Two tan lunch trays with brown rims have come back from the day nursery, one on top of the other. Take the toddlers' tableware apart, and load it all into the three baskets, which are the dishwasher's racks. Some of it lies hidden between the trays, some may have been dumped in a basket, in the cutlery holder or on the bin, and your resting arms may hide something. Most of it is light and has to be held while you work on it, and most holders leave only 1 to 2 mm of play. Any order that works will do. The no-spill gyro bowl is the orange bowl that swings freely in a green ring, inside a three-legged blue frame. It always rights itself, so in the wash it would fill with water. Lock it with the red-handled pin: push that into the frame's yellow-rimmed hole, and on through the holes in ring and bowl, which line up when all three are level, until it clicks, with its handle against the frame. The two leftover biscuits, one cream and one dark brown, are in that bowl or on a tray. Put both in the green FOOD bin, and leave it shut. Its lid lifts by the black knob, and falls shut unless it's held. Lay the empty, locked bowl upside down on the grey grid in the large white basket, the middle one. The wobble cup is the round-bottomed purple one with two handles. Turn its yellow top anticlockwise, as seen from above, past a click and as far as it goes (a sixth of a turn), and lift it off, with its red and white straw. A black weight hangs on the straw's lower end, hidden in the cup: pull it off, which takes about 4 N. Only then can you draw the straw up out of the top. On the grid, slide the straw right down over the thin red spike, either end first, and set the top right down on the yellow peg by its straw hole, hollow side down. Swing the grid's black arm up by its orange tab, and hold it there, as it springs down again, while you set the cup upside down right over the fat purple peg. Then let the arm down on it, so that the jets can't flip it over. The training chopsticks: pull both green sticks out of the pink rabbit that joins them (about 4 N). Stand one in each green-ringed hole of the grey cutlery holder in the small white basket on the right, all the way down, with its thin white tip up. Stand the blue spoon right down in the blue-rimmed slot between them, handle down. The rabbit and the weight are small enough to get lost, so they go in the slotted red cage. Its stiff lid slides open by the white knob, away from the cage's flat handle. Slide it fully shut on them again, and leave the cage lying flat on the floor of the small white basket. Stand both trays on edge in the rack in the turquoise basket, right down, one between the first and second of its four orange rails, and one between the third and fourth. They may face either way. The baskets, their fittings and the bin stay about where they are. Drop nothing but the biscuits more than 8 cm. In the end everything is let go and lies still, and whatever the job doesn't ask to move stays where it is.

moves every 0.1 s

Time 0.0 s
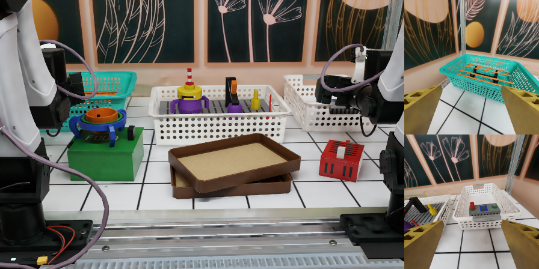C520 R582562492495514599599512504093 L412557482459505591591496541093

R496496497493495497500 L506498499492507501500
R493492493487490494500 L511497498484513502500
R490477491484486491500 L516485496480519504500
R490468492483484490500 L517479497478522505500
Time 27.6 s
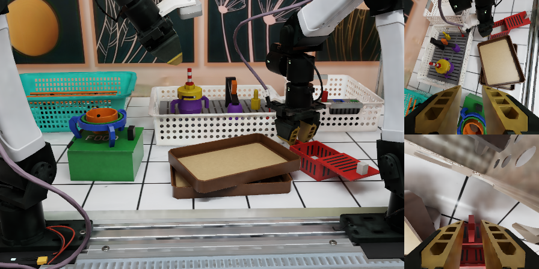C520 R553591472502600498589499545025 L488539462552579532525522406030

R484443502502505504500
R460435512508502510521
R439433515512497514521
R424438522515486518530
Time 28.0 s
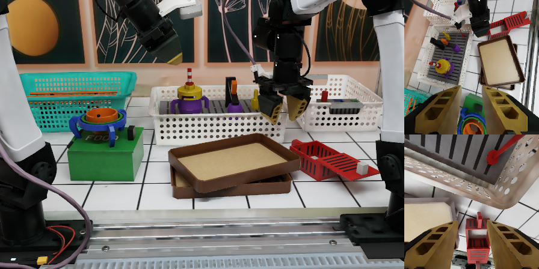C520 R542575477498600506589499546050 L488539462552579532525522406030

R418446528516477520520
R416456533517473520527
R414467536518471518517
R413473541519474518509
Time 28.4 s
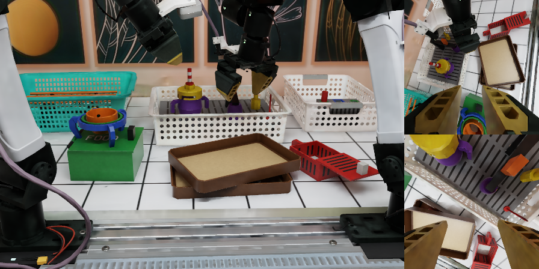C520 R522566485484597517578502563081 L488539462552579532525522406030

R412473547521477519500
R426475544519483518500
R440478538516487517500
R459479524511491514500
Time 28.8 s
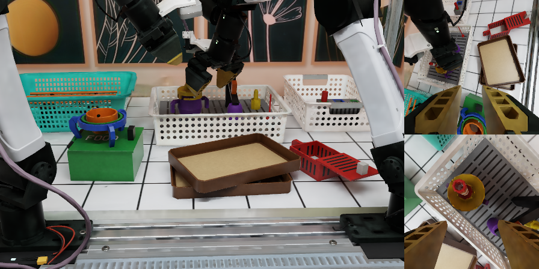C520 R502565498471592527566499575081 L488539462552579532525522406030

R471478516508493512500
R477476509506495510500
R479476507506495510500
R480478507505495509500
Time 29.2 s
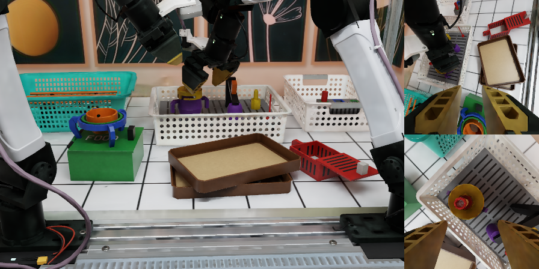C520 R500564500469591529565499576081 L488539462552579532525522406030

R481480505505495509500
R483482505505496508500
R488488502503497506500
R493491501502498503500
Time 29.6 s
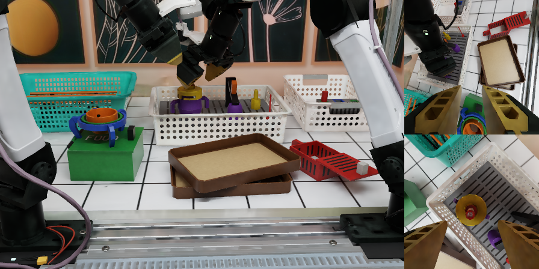C520 R496561501462588530562500578081 L488539462552579532525522406030

R497493501
R500496501
hold
hold
R502500499
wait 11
R498508502500499500500
R495514503500498500500
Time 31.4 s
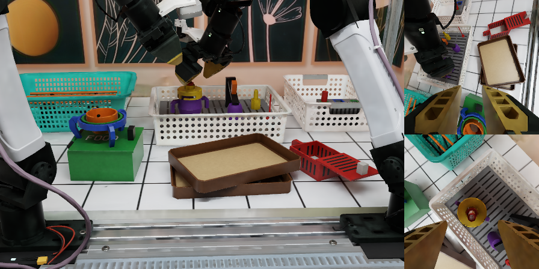C520 R495560501461587531561500579081 L488538462552579532525522406030

R494517504
R492519506
R491521506500498500500
R490524506
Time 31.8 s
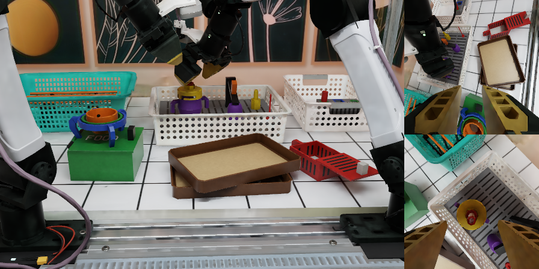C520 R494561502460586532561499579081 L488538462552579532525522406030

R492525504
R493526504498498499500
R493525504
R492525505
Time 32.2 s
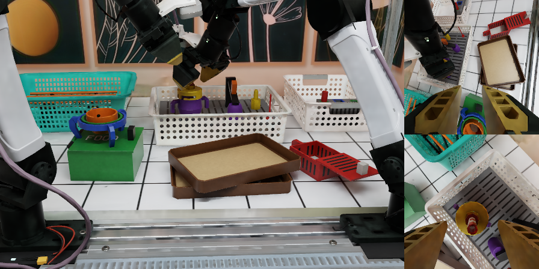C520 R493563503460586532560499580081 L488538462552579532525522406030

R492525505
R493523504
R494519503
R495516502
